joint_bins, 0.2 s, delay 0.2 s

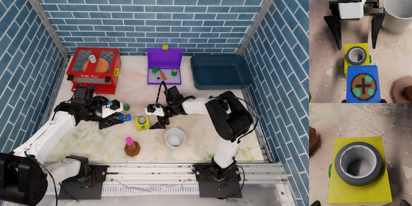R joints 33 108 54 -9 -51 -56, 248 3 42, -17 81 -57, 98 19 -2, 76. L joints -9 66 42 -41 49 59, 212 138 143, 13 -79 -60, -99 -16 0, 31. Camera -118 -8 833, 51 -1 -86, -1 -100 1

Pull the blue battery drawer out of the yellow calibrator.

120 131 133 131 134 138 185 113 141 137 130 135 114 0
